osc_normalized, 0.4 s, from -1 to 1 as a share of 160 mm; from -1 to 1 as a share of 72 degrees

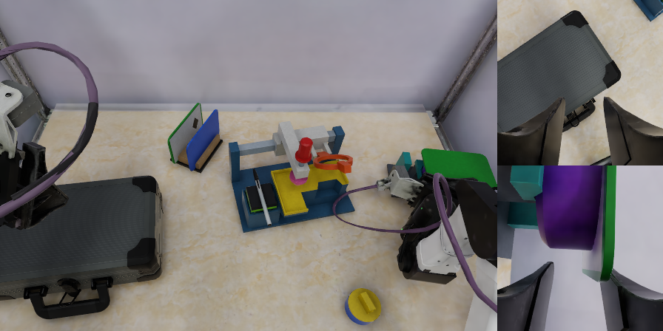R 430 -491 84, 77 -64 -4, 5 0 100, 43. L 269 267 321, 69 -32 -64, -43 -90 -1, 38. Camera 8 5 719, 61 -2 -79, -1 -100 2

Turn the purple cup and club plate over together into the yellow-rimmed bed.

[-0.022, 0.175, -0.061, 0.024, 0.030, 0.124, -0.46, 0.000, 0.000, 0.000, 0.000, 0.000, 0.000, 0.11]
